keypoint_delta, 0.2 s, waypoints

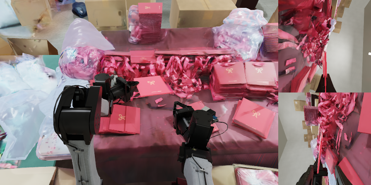R 145 584 426, -16 28 95, 13 96 -26, 38. L -13 613 583, 75 17 63, 1 -97 24, 4. Camera 749, 0 76 65, 100 0 0

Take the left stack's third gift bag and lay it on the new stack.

R468504505505498501508506498 L498502498498505501499496503
